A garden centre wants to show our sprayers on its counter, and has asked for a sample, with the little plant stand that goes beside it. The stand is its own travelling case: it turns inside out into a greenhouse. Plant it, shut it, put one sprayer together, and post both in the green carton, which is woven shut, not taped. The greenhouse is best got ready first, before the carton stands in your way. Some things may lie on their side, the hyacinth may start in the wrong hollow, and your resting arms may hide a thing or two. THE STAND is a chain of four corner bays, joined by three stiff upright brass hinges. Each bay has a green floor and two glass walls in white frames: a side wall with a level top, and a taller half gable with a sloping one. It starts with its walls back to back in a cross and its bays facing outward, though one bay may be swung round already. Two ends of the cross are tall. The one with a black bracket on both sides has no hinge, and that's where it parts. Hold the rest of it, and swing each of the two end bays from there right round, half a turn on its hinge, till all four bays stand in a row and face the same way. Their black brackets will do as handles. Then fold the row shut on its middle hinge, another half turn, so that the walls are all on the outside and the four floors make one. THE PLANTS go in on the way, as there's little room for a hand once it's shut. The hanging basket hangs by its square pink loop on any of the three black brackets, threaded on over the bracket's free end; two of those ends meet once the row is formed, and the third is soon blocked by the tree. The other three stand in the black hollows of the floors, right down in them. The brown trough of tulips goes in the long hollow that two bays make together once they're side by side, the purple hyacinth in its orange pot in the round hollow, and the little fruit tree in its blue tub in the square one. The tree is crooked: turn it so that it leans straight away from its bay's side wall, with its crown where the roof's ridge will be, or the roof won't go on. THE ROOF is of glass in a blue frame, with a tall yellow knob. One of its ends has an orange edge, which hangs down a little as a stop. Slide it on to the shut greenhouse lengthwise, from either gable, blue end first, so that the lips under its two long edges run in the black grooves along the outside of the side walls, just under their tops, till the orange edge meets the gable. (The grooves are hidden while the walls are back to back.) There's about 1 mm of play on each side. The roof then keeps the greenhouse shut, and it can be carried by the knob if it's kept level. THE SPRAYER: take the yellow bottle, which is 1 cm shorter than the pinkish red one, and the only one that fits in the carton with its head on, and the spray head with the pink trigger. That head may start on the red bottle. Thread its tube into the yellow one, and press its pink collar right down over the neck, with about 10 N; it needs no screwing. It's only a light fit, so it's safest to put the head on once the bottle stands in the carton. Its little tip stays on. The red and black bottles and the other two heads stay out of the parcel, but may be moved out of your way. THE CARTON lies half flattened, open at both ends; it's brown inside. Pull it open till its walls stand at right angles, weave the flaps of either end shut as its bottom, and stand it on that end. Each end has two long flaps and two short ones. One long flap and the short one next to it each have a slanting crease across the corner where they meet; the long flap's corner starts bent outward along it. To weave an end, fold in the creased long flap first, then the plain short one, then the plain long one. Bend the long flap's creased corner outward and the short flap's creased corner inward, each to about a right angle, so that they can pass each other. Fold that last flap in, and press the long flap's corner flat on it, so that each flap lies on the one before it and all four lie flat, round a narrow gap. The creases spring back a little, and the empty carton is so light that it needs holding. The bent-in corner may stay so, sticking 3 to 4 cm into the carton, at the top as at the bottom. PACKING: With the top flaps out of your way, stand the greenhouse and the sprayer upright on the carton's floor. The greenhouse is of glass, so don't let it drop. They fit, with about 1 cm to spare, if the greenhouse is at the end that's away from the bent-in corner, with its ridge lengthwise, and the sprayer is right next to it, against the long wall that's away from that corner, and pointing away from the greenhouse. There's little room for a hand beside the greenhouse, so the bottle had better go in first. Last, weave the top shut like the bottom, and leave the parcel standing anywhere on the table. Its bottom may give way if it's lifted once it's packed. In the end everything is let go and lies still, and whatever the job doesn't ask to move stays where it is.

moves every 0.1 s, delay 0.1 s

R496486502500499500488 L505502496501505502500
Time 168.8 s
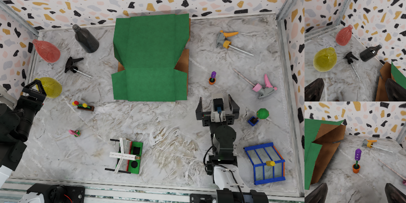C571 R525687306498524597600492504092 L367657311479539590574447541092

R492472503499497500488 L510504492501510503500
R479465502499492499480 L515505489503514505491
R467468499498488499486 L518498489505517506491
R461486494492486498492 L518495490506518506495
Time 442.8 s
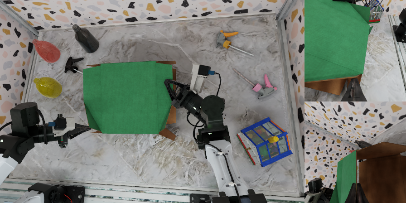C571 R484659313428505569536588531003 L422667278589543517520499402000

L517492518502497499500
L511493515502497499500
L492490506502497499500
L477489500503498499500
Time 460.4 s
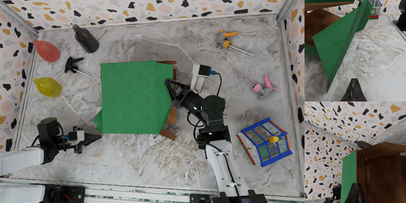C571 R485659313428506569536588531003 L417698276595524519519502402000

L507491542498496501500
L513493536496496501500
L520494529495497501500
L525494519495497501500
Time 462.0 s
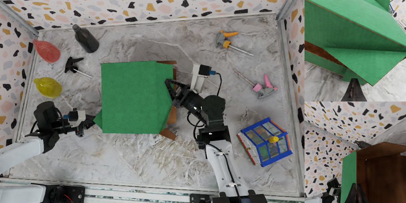C571 R485659313428506569536588531003 L420689290594525522523501403000

L492501498
L495502498
L498501498
L500501498
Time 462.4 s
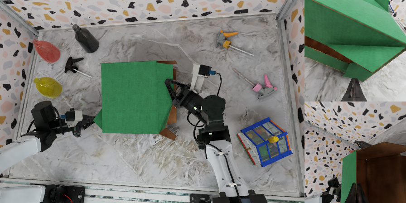C571 R485659313428506569536588531003 L418689290594525522523500403000

hold
hold
hold
hold
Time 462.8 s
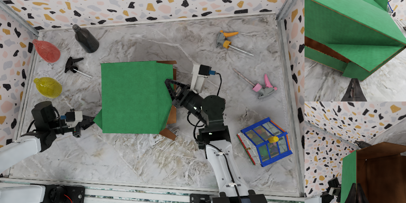C571 R485659313428506569536588531003 L418689289594525522522500402000

L487499500
L473498500
L481479497
L498463490
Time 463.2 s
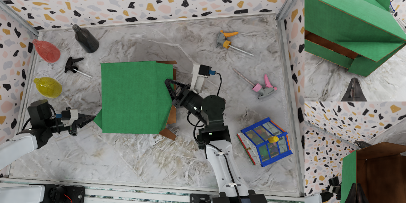C571 R485659313428506569536588531003 L411687293593525526526503403000

L520456484497504499500
L529455486496503499500
L531480491493501499500
L528501497491498500500
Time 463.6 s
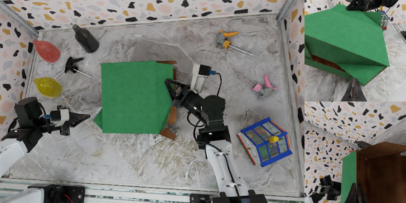C571 R485659313428506569536588531003 L418671288595523520519507402000

L514521502492496501500
L502532502493495501500
L498536502495495501500
L500537501496496501500
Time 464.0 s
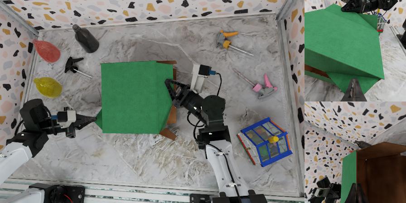C571 R485659313428506569536588531003 L422676286595524519519502402000

L507533501498497501500
L513530502499497502500
L520523502500497502500
L525516503500497501500
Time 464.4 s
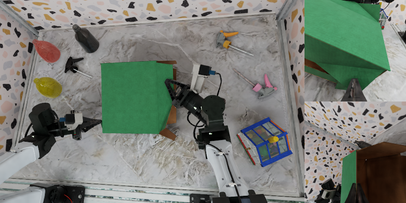C571 R485659313428506569536588531003 L424683286595524519520500402000

L526511504499496501500
L528510504499496501500
R496500498 L523508500
R491501495500497500498 L518507498
